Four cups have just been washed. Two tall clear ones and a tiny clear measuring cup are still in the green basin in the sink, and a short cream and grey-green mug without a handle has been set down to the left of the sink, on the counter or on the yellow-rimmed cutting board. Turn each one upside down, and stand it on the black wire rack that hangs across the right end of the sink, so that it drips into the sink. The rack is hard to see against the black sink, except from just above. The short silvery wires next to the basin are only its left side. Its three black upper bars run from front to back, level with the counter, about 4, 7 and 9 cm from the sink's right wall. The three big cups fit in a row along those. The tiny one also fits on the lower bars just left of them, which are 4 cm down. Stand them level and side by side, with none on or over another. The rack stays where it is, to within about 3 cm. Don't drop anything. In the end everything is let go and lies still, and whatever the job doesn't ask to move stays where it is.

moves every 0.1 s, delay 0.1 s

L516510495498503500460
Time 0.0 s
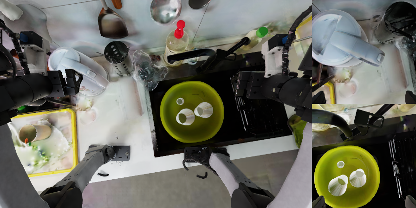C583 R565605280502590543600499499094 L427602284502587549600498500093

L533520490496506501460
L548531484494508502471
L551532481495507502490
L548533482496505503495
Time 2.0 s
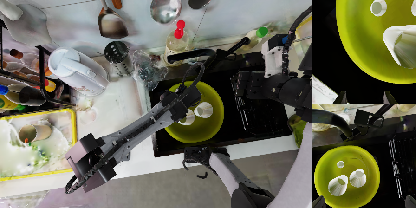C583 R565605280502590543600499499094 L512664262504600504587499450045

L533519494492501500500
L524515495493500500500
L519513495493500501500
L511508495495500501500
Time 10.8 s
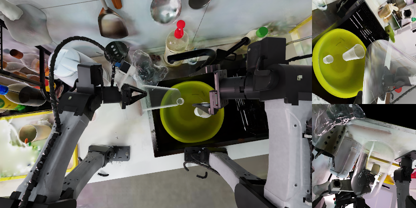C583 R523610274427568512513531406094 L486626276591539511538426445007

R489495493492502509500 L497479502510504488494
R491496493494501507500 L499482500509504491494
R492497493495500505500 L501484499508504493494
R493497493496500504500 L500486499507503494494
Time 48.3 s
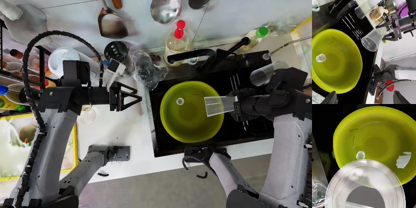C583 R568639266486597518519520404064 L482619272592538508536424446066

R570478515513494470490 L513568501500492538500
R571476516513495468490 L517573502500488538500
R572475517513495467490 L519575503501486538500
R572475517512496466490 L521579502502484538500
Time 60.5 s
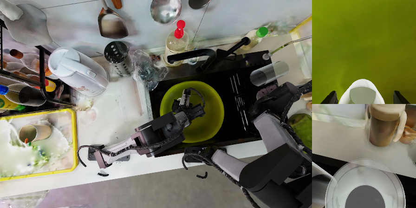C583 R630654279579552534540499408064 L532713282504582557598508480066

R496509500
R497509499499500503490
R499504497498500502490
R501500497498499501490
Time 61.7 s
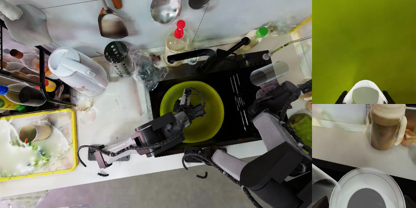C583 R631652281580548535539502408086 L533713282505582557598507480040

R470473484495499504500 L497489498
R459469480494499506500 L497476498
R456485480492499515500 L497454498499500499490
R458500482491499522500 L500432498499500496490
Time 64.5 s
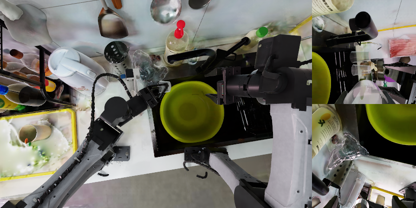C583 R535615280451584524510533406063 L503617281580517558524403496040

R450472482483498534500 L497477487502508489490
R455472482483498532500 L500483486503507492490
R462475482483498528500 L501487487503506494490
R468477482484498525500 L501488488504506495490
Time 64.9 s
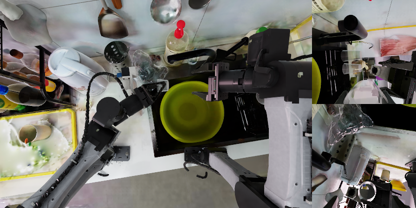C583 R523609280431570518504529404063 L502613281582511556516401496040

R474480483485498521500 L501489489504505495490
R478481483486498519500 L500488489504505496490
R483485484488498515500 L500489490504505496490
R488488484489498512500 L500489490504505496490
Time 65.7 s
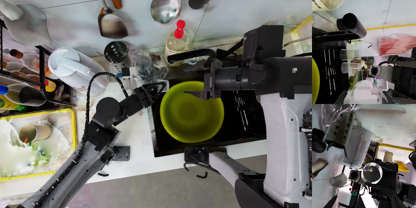C583 R517604280421559514501524403063 L502613281582511556515401496040

R493494483489498508500 L500489490504504496490
R493494483489498508500 L500489490504504496490
R493495483489498508500 L501490491504504497490
R493495483489498507500 L501493494503503498490
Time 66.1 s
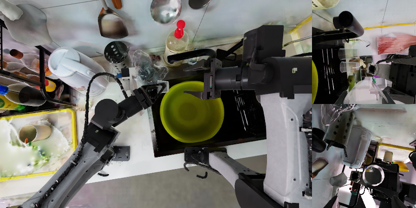C583 R516604280420559514501524403063 L502611279583508555514401494040

R493495483489498507500 L501498497
R493495483489498507500
R493495483489498507500
R493495483489498507500
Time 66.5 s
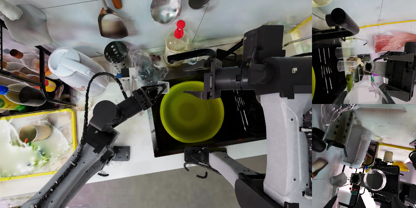C583 R516604280420559514501524403063 L502610278584506553512401492040

R493495483489498507500
R494496484489499506500
R495496485491499505500
R497498487492499503500
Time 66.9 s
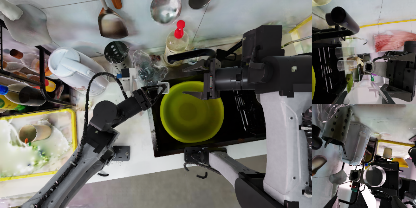C583 R515603279418556512501522402063 L502610278585506553512401492040

R498499489493499502500
R498499490493500502500
R499500490494500502500
R499500490494500502500
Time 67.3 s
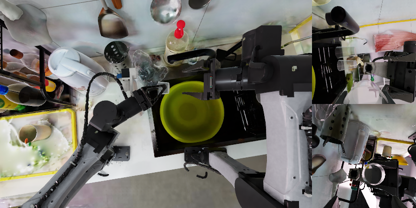C583 R515603278417555511501520402063 L502610278585506553512401492040

R499501490494500501500
R490504486490494501500
R482508481486488500500
R477512483488488499500
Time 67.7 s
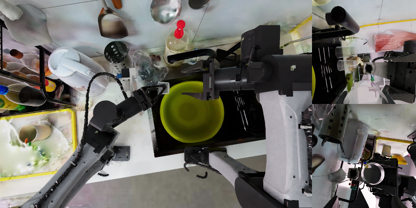C583 R514603278417555507504519402063 L502610278585506553512401492040

R480514485491491499500
R486511487495496498500
R491513491496499498500
R493513494497501497500
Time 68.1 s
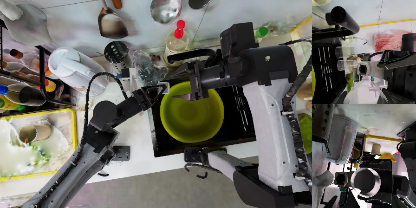C583 R506606276417556496514515402063 L502610278585506553512401492040

R496511494497502497500
R498508494498502497500
R500508495499502496500
R501510496500502495500
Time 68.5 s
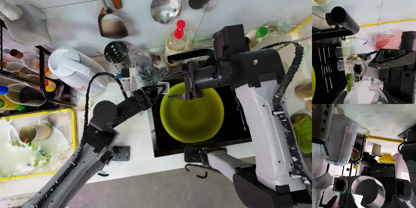C583 R503608277417556497514515402063 L502610278585506553512401492040

R501511497500502494500
R502510496500502494500
R503508495499502495500
R504507492497502496500
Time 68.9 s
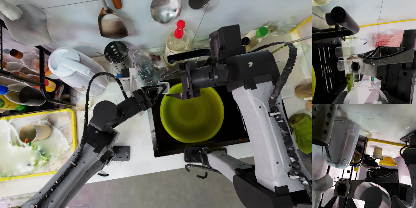C583 R502610278418557499514519403063 L502610278585506553512401492040

R505506491497502496500
R505505490496502496500
R505505489496501497500
R505505489496501497500
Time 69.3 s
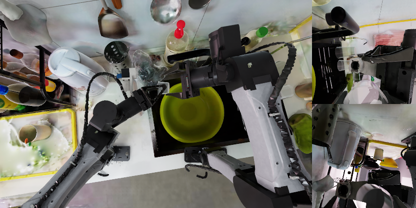C583 R502610279418558500514519403063 L502610278585506553512401492040

R505505489496501497500
R505505489496501497500
R505505489496501497500
R505505489496501497500
R505505489496501497500
R505505489496501497500
R504504490496501497500
R503503493497501498500
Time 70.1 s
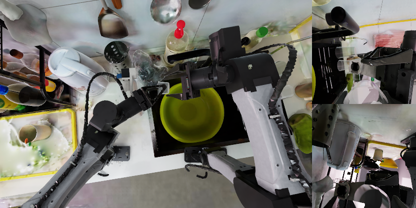C583 R503610278419559500514519403063 L502610278585506553512401492040

R502503496497501499500
R501503497
R501502498
R501502498
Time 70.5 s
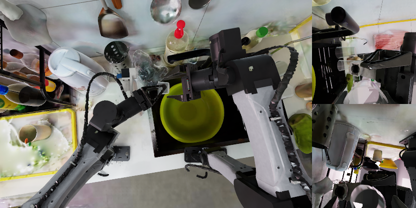C583 R503611277420559500514518403063 L502610278585506553512401492040

R501502498
R501501498
R501501498
R501501498
R501501498
R501501498
R501501498
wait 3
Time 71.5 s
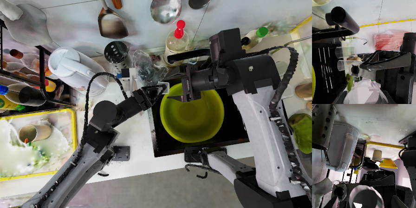C583 R503611276420560499513517402063 L502610278585506553512401492040

hold
R501501500500500499460
R501501500500500500460
R500500500500500500460
R500500501500500500463
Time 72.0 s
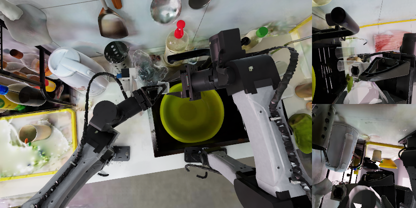C583 R503611276420560499513516402038 L502610278585506553512401492040

R500500501500500500463
R500500501500500500463
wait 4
L500500500500500500527
L500500500500500500527
L500500500500500500524
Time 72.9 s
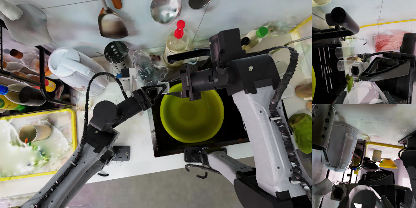C583 R503611276420560499513516402038 L502610278585506553512401492054

hold
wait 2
R512501502 L484499491
R524501504 L468499482500500501500
R540508503503501494490 L463505481501501509500
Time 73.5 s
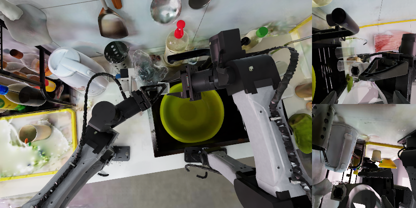C583 R505611276420560499513515402038 L499609277584505554512401491066

R550515501505502489490 L470514484502503517500
R555522492506501482490 L479527487499505525478
R559527487506501477490 L481530487499506528478
R561529480505500474490 L479527484500507528489
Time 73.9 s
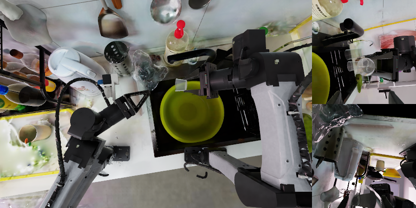C583 R520616279427568507508518402038 L488610274582514556525404487050

R563529476504500473490 L476524480501507527500
R564529474503499472490 L472524478501507527500
R565529472502498471490 L469525477500506527500
R565528471501498471490 L465526476499506528500
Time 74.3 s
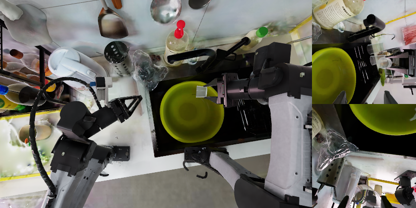C583 R540624274447584514508521402038 L480616271577533555549414484045

R566526471500498470490 L464527474498505528500
R567525472501498470490 L462527473496505527500
R567523476501498470490 L461528471495505527500
R568522480502498469490 L459527471493504526500
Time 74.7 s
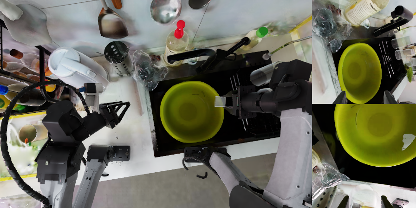C583 R560631266471594515509519402038 L467623266565552556570430485045

R569521484502498469490 L459527469492504527500
R569521488502498469490 L458527469489504526500
R570520491502499468490 L458526468488505526500
R570520495502499468490 L457522468486507525500
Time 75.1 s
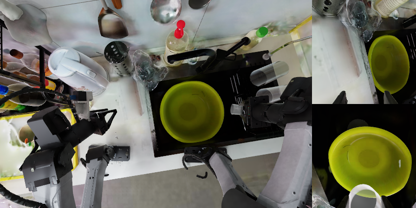C583 R579639260496599516511517402038 L452630260547570554586449490045

R571518498501499467490 L459518467486509524500
R571518500499499466490 L458512469485512523500
R570518502498499466490 L458509470485514522500
R568519503496499466490 L456505472484517521500
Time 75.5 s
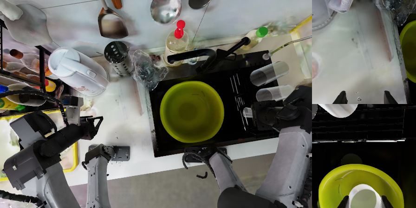C583 R596647258522596516514513402038 L437635254529585545595471494045

R567520503495500466490 L454503472484519520500
R560519502495501468490 L451499474484521518500
R554515502496502470490 L448498475484522517500
R543511502498502475490 L446497476484524515500
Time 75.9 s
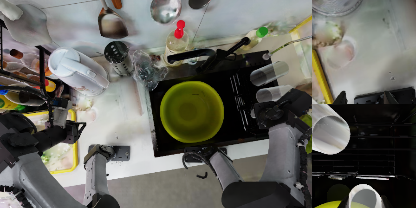C583 R610657257545588511517503401038 L419636249514594530598490485045

R534511503499502480490 L445497477483524514500
R524511502500502485490 L443496477484525513500
R518512502501501489490 L440496479484525513500
R514506502501501492490 L437498479484524511500
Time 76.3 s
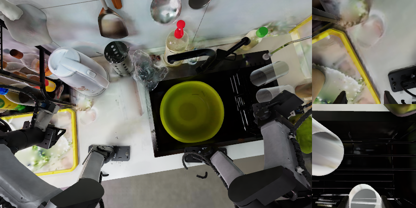C583 R617664258557582509516499401038 L399637243504599514594501467045

R512500502501501493490 L436499479484524510500
R511496501501501493490 L441500480485521509500
R509496499501501494490 L448500481486519507500
R508497498500501495490 L459500484487516505500
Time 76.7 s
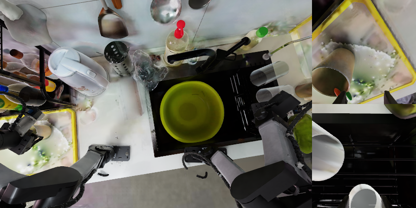C583 R618665259559580510516500401038 L378637237493600501585507448045

R507498497500501496490 L466500486489514503500
R506498498500501496490 L475500488490511502500
R506498498500501496490 L480500489492508500500
R506498498500501496490 L489500492494505499500
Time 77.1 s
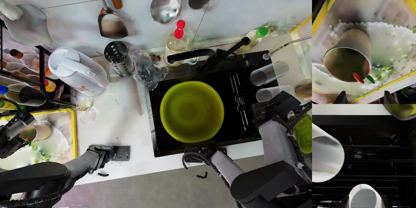C583 R619665258559580510516500401038 L366637233486599494578507437045

R506498498500501496490 L496501494495503497500
R506498498500501496490 L503501495496501496500
R506498498500501496490 L505501496497500496500
R506498499500501496490 L505501496497500496500
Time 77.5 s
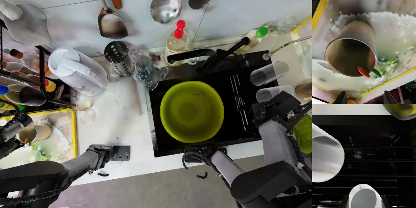C583 R619665258560580510516500401038 L363637232484598492575507434045

R505499498499501496490 L505501497498500496500
R503499499 L505501497498500496500
R502500499 L506501497498499495500
L506501497498499495500
